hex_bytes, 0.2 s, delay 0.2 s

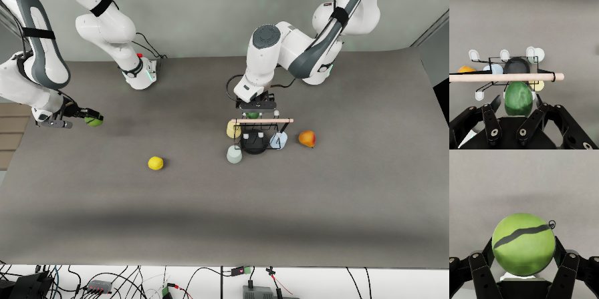R -654 763 446, 19 97 16, -97 17 16, 75. L 94 692 422, 1 100 0, -100 1 1, 83. Camera 936, -4 94 34, 100 4 0

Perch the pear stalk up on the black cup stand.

8C84D37D480F8D75D79AD85B7906DE7FA7E27ED008
